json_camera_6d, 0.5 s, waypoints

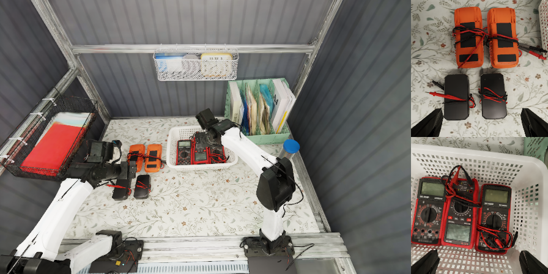R 23 18 863, -6 13 99, 99 -13 8, 86. L -345 139 776, -1 14 99, 100 -3 2, 86. Camera 873, 0 -63 -78
{"right": {"position": [0.023, 0.018, 0.863], "rotation": [-0.139, -0.983, 0.124, 0.988, -0.130, 0.079], "gripper": 0.086}, "left": {"position": [-0.345, 0.139, 0.776], "rotation": [-0.032, -0.990, 0.140, 0.999, -0.030, 0.016], "gripper": 0.086}}

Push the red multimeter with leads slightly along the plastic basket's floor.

{"right": {"position": [0.014, 0.015, 0.850], "rotation": [-0.145, -0.986, 0.086, 0.986, -0.136, 0.094], "gripper": 0.086}, "left": {"position": [-0.345, 0.139, 0.775], "rotation": [-0.033, -0.989, 0.144, 0.999, -0.032, 0.013], "gripper": 0.087}}
